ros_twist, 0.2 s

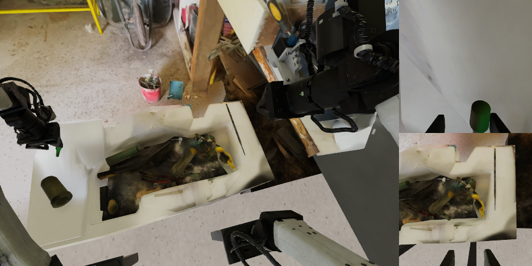R 257 -244 250, 46 9 -89, 1 -100 -9, 27. L 424 363 -81, -6 1 -100, 2 -100 -1, 40. Camera 53 -6 572, 45 -20 -87, -23 -97 11

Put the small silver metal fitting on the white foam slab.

right_twist: {linear: {x: 0.000, y: 0.000, z: 0.000}, angular: {x: 0.00, y: 0.00, z: 0.00}}
right_gripper: {position: 0.028}
left_twist: {linear: {x: 0.047, y: -0.177, z: 0.141}, angular: {x: 0.09, y: -0.62, z: 0.08}}
left_gripper: {position: 0.037}
